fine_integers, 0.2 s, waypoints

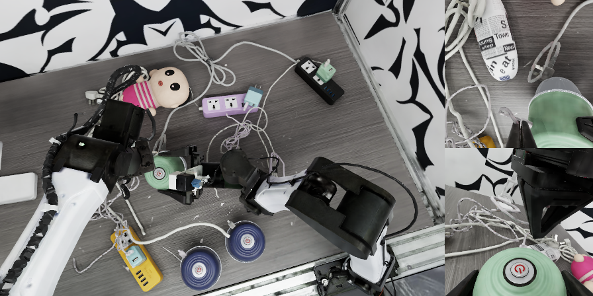R 333 82 105, 33 94 -8, 88 -27 39, 80. L 366 137 132, 26 3 -96, 3 -100 -2, 2. Camera 147 -4 772, 30 -9 -95, -26 -96 1
33267,8155,10472,-13471,-14488,-16682,7972,36643,13735,13218,-30870,-468,-4107,240

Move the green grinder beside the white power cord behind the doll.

32977,8527,10002,-13705,-14641,-16499,3932,36638,13736,13221,-30877,-458,-4098,0
